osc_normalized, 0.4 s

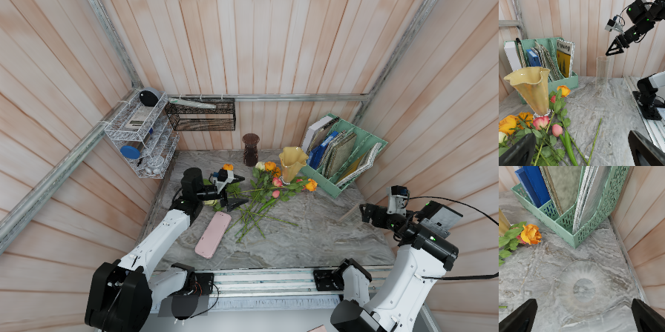R 195 -412 238, 74 -16 -65, -22 -98 -1, 92. L 268 77 275, 14 -99 -9, -99 -14 0, 92. Camera -50 63 798, 64 -2 -77, -2 -100 0

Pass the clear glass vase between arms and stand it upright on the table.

done
